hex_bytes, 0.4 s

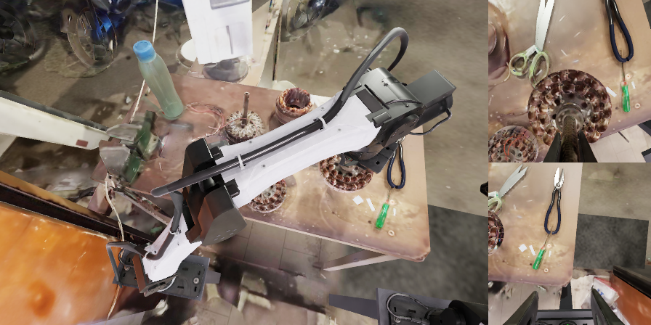R 405 401 136, 8 90 44, 99 -1 -16, 49. L 207 475 247, 21 95 24, 79 -1 -62, 15. Camera 647, -6 89 45, 100 6 0

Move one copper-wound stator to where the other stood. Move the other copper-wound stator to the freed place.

8057FE80280980481173E7F980981B80B7F27F4FFF
